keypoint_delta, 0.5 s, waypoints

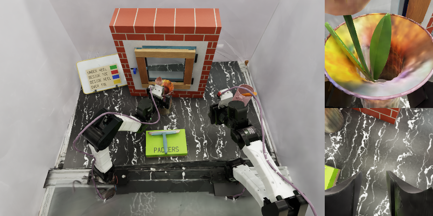R 223 771 441, -28 50 82, 95 0 32, 41. L -17 812 588, 49 2 87, 87 1 -49, 71. Camera 964, -3 85 52, 100 4 0

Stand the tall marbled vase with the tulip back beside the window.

R500500500496502497505502500 L503501497520495485492494508
